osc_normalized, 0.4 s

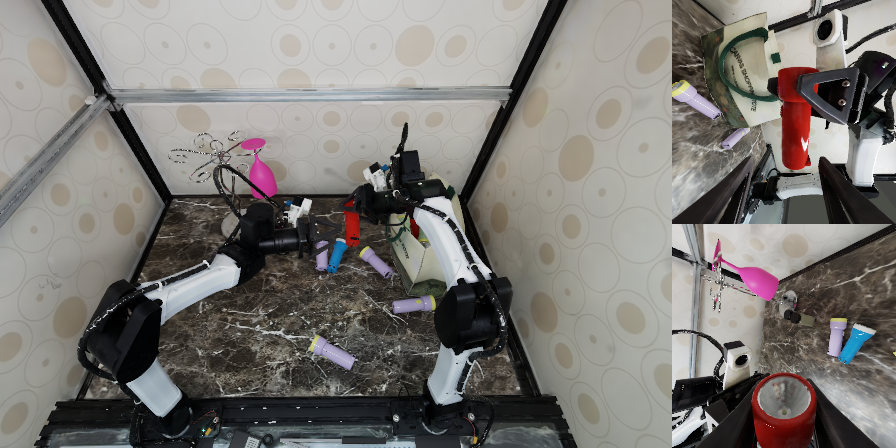R 421 -104 289, 31 78 -55, 14 -61 -78, 43. L 346 -64 275, 21 -97 -11, -18 -15 97, 68. Camera -120 -59 878, 64 -2 -77, -1 -100 1

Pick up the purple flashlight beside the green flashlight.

[0.038, -0.157, 0.046, -0.141, -0.046, -0.038, 0.39, -0.131, 0.000, -0.106, 0.309, -0.298, -0.074, -0.43]
